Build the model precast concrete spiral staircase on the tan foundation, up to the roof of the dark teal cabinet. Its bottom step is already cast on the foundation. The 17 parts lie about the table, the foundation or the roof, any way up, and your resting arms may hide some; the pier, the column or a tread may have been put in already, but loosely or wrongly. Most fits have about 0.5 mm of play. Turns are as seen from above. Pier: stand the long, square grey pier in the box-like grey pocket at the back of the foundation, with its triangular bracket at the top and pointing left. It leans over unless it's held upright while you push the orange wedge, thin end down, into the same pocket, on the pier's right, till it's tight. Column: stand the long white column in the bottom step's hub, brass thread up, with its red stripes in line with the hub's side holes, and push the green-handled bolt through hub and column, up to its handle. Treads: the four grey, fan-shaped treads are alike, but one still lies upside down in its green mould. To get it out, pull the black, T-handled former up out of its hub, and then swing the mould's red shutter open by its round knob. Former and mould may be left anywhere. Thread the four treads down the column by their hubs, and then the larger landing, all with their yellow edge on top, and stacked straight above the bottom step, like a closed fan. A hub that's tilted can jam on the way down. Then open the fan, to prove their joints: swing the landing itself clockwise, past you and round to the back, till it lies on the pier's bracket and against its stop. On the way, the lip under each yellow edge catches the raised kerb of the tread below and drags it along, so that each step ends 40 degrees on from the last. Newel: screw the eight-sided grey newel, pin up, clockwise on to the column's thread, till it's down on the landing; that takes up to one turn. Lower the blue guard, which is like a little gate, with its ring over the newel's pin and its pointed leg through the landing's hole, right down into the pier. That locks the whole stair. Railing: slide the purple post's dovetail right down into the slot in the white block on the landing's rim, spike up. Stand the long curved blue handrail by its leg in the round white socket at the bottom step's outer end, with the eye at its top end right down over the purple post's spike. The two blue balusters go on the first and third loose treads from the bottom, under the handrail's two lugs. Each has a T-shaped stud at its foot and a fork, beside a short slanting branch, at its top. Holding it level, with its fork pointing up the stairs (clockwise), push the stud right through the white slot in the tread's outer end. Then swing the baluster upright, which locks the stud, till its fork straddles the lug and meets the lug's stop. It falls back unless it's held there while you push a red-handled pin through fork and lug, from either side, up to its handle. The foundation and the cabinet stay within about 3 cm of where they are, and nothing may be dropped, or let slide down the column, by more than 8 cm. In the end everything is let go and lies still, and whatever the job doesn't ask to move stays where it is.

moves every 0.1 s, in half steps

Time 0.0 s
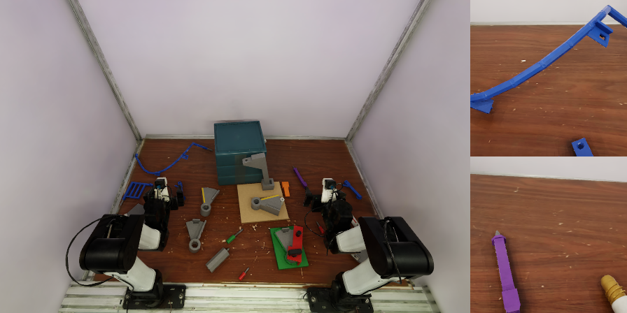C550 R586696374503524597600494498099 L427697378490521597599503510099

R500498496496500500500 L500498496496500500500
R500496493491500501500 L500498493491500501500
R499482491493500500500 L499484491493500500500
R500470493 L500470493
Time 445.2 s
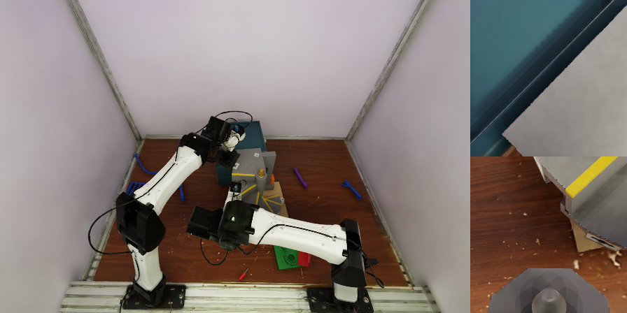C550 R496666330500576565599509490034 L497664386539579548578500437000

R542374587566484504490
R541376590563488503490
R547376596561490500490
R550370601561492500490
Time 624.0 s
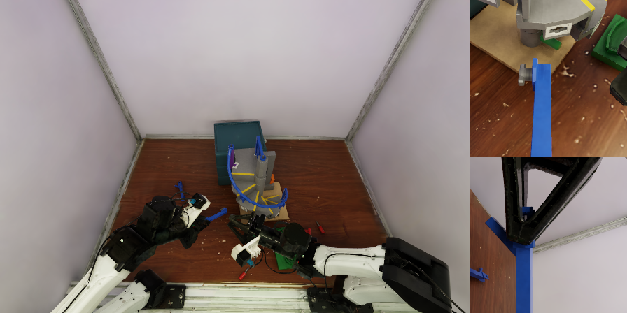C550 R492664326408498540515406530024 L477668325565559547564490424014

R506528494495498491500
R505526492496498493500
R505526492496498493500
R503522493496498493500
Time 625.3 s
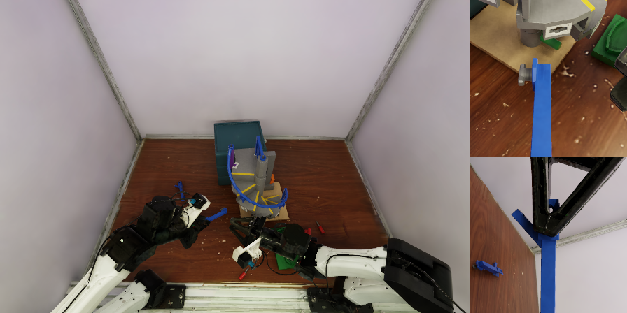C550 R493667325408503539510406532024 L477668325565559547564490424014

R510492501491502496500
R509486504491502496500
R510482508492502498500
R509476511492504498500
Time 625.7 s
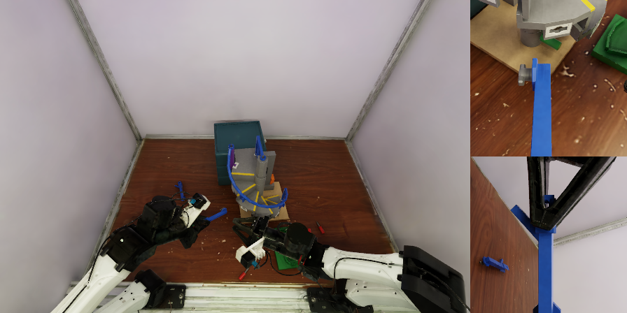C550 R496666324408506539509407536024 L477668325565559547564490424014

R506468510493504500500
R507464507493502500500
R508464509491504501500
R508468509490504499500
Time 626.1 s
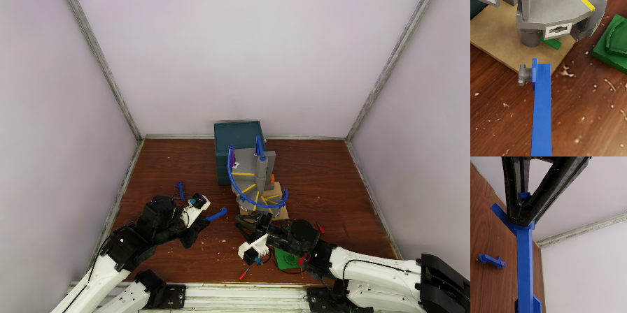C550 R497662325409507540510408539024 L477668325565559547564490424014

R508468509490504499500 L498500504
R511468510490504499500 L497500507500496500490
R512466509490504499500 L500494500503490498490
R512466509490502499500 L505490492507484496490
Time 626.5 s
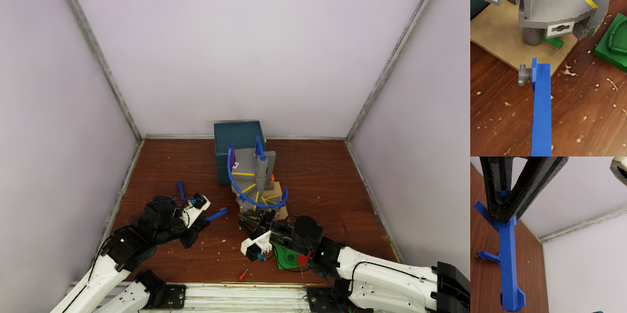C550 R500658325409509541510410542024 L477669325564560548565491424014

R511466507490502499500 L515490486509480492490
R511466507490502499500 L520484487515476486490
R515468505487502498500 L530486496516474483490
R518468506485504498500 L537486503516472481490
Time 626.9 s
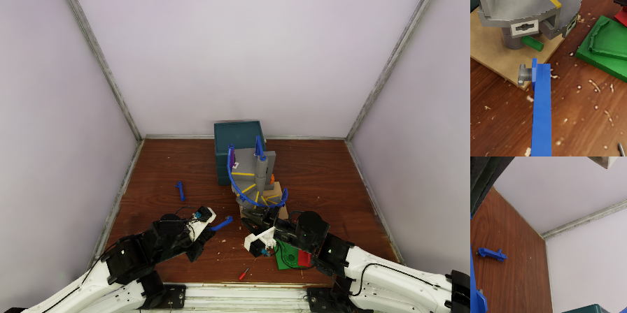C550 R502654326410512542510412547024 L482670317566556550564494423014

R525466506481504495500 L552492508516470476490
R530464503475504494500 L564494508517470473490
R524472501480504494500 L547488516513472476490
R531474500475504494500 L550490521513474476490
